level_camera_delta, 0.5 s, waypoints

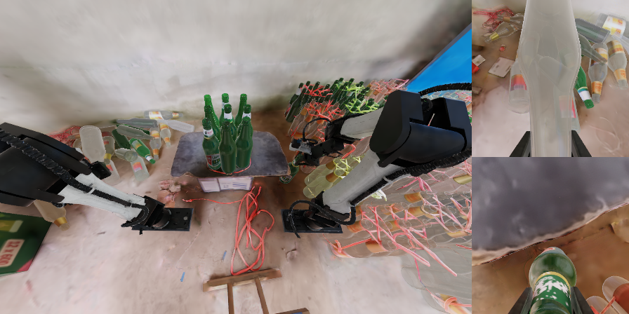R 307 552 353, -46 88 13, 28 1 96, 33. L -590 493 284, -49 48 73, 83 0 55, 33. Camera 784, 0 83 56, 100 0 0

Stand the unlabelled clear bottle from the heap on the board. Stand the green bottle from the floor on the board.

R517420501502509501467 L499498500500500501467
